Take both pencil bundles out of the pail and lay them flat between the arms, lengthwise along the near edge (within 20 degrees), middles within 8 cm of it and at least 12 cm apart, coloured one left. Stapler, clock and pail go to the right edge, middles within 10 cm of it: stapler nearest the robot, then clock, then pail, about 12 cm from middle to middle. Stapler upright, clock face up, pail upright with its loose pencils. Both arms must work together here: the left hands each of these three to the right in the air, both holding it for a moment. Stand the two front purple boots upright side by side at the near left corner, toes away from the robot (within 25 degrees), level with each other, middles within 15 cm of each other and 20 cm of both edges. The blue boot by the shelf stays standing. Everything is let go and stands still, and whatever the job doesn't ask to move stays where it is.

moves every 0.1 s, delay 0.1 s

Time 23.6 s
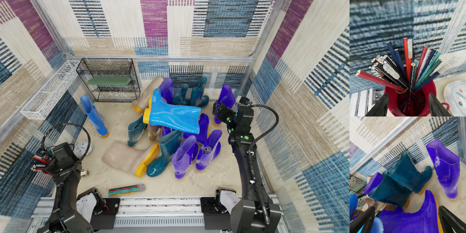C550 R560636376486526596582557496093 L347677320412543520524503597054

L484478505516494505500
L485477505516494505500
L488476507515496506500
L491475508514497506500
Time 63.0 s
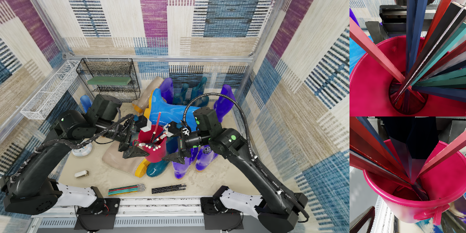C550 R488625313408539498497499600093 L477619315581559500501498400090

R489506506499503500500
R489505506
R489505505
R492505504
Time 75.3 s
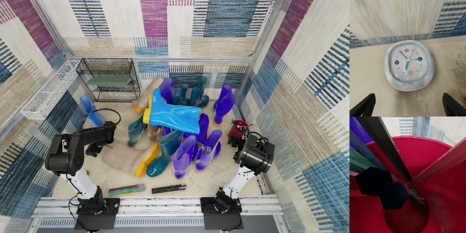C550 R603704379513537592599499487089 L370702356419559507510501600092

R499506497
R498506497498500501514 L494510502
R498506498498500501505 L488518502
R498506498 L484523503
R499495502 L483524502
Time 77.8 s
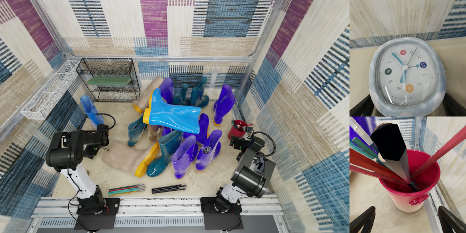C550 R601694369513543590599501485092 L361712357420560507509501600092

R502485503504499498500
R502485503504499498500
R502488503503499498500
R501492503
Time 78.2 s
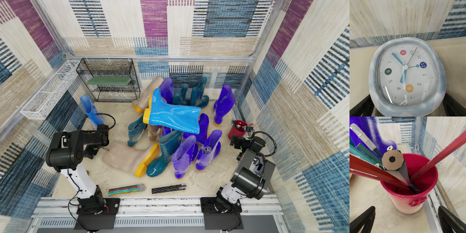C550 R601691369513541591599500486092 L361712357420560507509501600092

R501497502
hold
hold
hold
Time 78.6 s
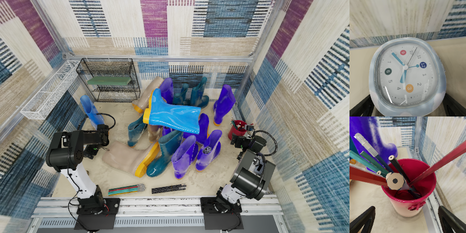C550 R602690370512539591599500487092 L361712357420560507509501600092

hold
L500498500500500501493
L500499500500500501493
L500498501500500501486
L500499500500500501493
L499499500500500501493
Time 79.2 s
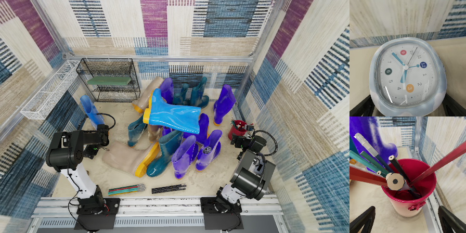C550 R602690370512539591599500487092 L361712357420560507509501600090

L499499500500500501493
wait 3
L500484500
L501469499500501501490
L501469500
L506461502502506501490
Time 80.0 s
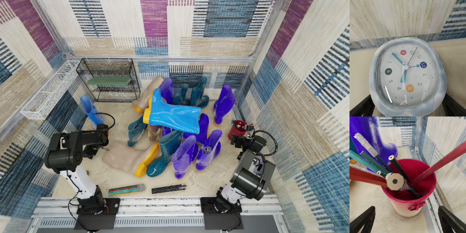C550 R602690370512539591599500487092 L361709355420560507509501600090

L513461502500511500490
L518460500498514500490
L523462497497519499490
L527467494496522499490
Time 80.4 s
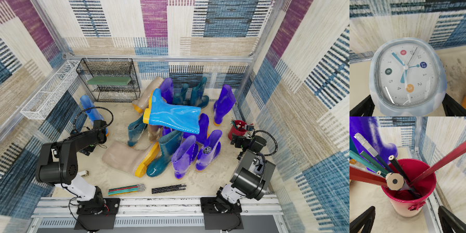C550 R602690370512539591599500487092 L364694356420557516518497598090

L523480494495519498490
L525480497495521498490
L527480499495524498490
L532477498495528497490
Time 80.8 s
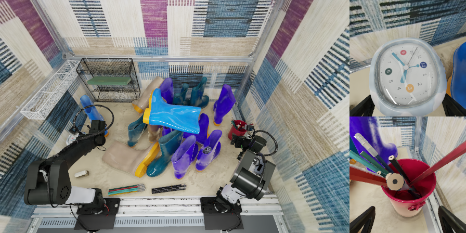C550 R602690370512539591599500487092 L370684354423556530536499593090

L533472498496530497490
L534473499497530498490
L535477498496531498490
L536479498495532498490
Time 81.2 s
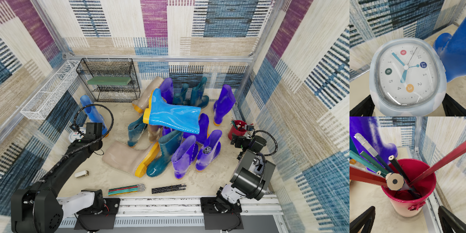C550 R602690370512539591599500487092 L379673352433556549558498581090

L536479497495532498490
L537477498496532499490
L539473499497533498490
R494489492500496500500 L537470501499531498490
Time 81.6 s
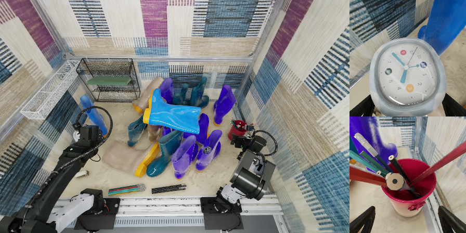C550 R602690370512539591599500487092 L387667348448559562578502562090

R488477485500492499500 L535470502501528497490
R483466479500488499500 L533474502501526497490
R476458480501485499500 L533475502501525497490
R471463480499483500500 L533474502502525497490
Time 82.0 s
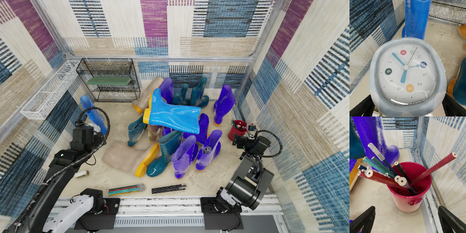C550 R601682366510538592600497491092 L394661345464560571590503543090

R467471479497483502500 L533472501503525497490
R464475478496482503500 L533471500503525496490
R463474478496482503500 L533470500503525496490
R462472478496482503500 L534470500504525496490
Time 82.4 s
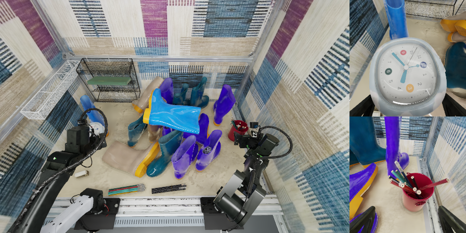C550 R595669361498538593600495504092 L400656343477562575597504526090

R470482483497486503500 L529476502504520496490
R469482482497487503500 L529476501504520496490
R467482481497486504500 L530474500504521496490
R464472479498485503500 L533469499505523496490
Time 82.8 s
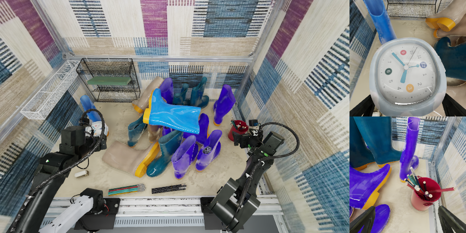C550 R588661357487540591599495516092 L405651341489562577599503511090

R470475483499487502500 L529472501506519496490
R467477481499486502500 L530474500505520496490
R465480479498486503500 L530474499505520495490
R461474477498484503500 L533471497505523495490
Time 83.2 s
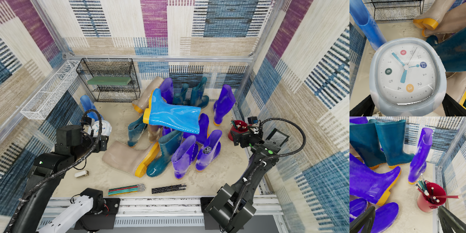C550 R582652353478540589596494527092 L410647339500563578600503497090

R466478480499487503500 L529473500506520495490
R462480479499486503500 L531474499505521495490
R457484478498485504500 L532476498504521495490
R452480477499482503500 L535473497504523495490
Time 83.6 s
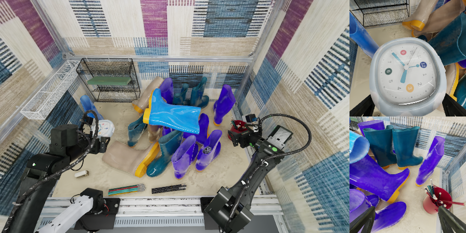C550 R575645349469542586593493537092 L415643337511562577599503484090

R458483480500485503500 L531475499505520495490
R455487479499484503500 L531476498505521495490
R451491478498483504500 L533477497505522495490
R446488476498480503500 L536475496505524495490
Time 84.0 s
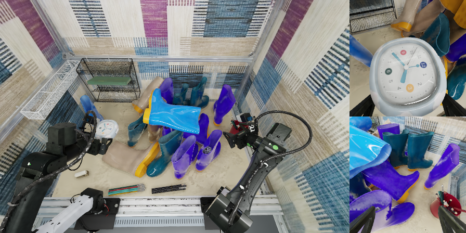C550 R565640345459543581587492548092 L420640335522563575595502470090

R458490480499484503500 L532476498505520495490
R459491478498484503500 L532478497505521495490
R457493476497483503500 L534480496504522494490
R452492474497481502500 L536480495504524494490
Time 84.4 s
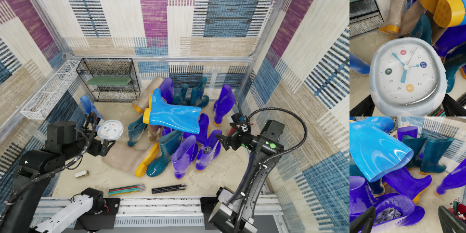C550 R554637341448544573578491562092 L426638333532563570590502457090

R452491471498480502500 L539479493504526494490
R454492469497480501500 L541480492505528494490
R461494471496483501500 L539480492505526493490
R462495470496482500500 L540481491505527493490
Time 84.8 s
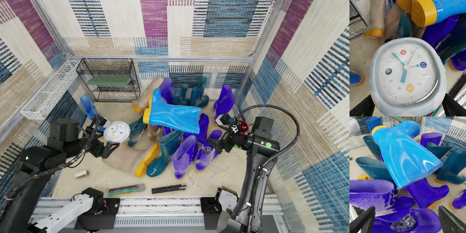C550 R540633335433545560563491577092 L433637331544564562581502441090

R462496469495481499500 L542480490505528493490
R468497473495485500500 L538480491505525493490
R468498475494484500500 L540481490504527492490
R467500476493482499500 L542481488504529492490
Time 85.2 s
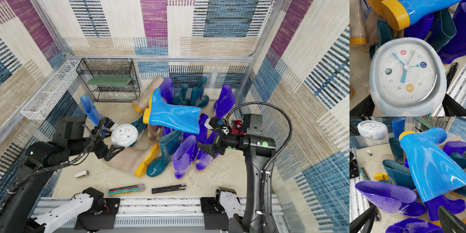C550 R528631328424547544546490589092 L440637328556565552568501426090

R462499477493478499500 L547481485504533492490
R461498480494477498500 L549481483504535491490
R461503485492478498500 L549481482503535491490
R461504487493478497500 L548481481503535490490
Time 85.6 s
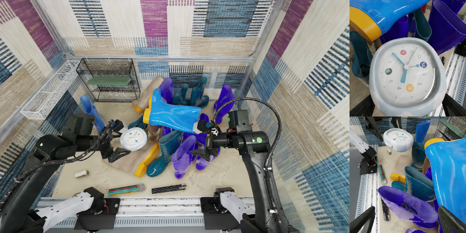C550 R516630322416549522521492598092 L450637325566566536547500412090

R474502490495486498500 L537480484503527490490
R477501490496488499500 L534482485503525490490
R479499488497489499500 L530480484503523490490
R476498486497487500500 L532479484503523489490
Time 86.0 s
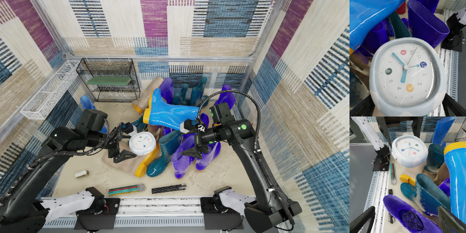C550 R506631321415553503502497600092 L459638322572567520528499404090

R480500490497489499500 L529481487501520490490
R488502493497494499500 L526482487501519490490
R495500493498497500500 L525482488501518490490
R499499493 L524482487501517489490
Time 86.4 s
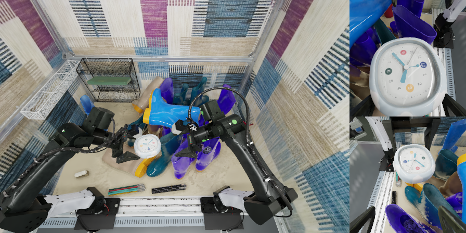C550 R500632319416554494492499600092 L464638320574567510515499401090

R499499493 L523482487500516489490
R499499493 L522482487500515489490
R499499493 L522481488500515490490
R500499493 L522482488500515490490
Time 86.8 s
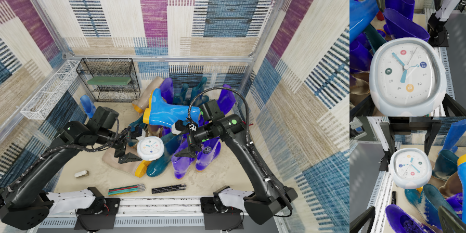C550 R500632319416554494492499600092 L467638319575566504506499400090

R500499494 L519481490500513490490
R501499495 L515482490499511490490
R501500496 L513482491499509490490
R500501498 L513481491499508490490
